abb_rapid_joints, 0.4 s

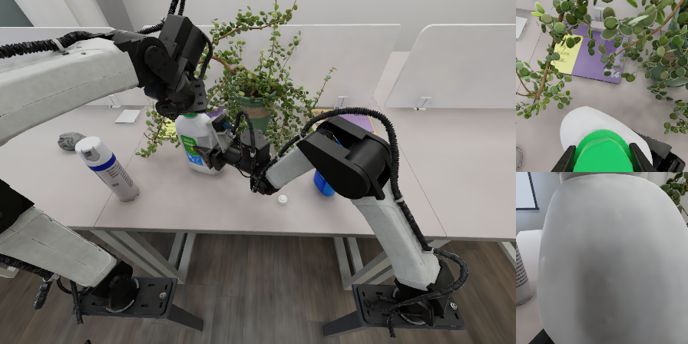R joints 48 138 78 63 -13 1, 385 185 120, 47 88 4, 88 -47 0, 63. L joints -26 90 85 -50 -26 -31, 390 201 236, 66 17 -73, 23 -97 -2, 44. Camera -86 2 548, 64 3 -77, 3 -100 -1
T_ROB_R: MoveAbsJ [48.5,137.7,77.6,62.7,-13.5,0.6], vmax, fine, tool0;
T_ROB_R: g_MoveTo 62.8;
T_ROB_L: MoveAbsJ [-26.2,89.8,85.3,-50.2,-26.4,-30.7], vmax, fine, tool0;
T_ROB_L: g_MoveTo 43.7;

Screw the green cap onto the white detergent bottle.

T_ROB_R: MoveAbsJ [48.5,137.7,77.6,62.7,-13.2,0.9], vmax, fine, tool0;
T_ROB_R: g_MoveTo 22.4;
T_ROB_L: MoveAbsJ [-17.4,84.0,77.2,-41.3,1.2,2.5], vmax, fine, tool0;
T_ROB_L: g_MoveTo 40.4;
